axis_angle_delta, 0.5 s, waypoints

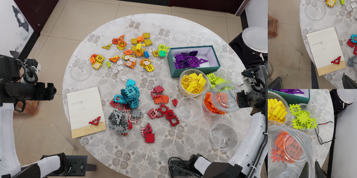R 287 -497 285, 59 -28 -75, 3 -93 37, 8. L 272 346 314, 45 -2 -89, -1 -100 2, 92. Camera -17 -10 927, 44 -2 -90, 1 -100 2

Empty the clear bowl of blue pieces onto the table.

right position: -2.7 -6.2 -0.1; rotation: 0.86 0.10 -0.51 13.0; gripper: 0.0
left rotation: 0.22 -0.92 -0.33 0.1
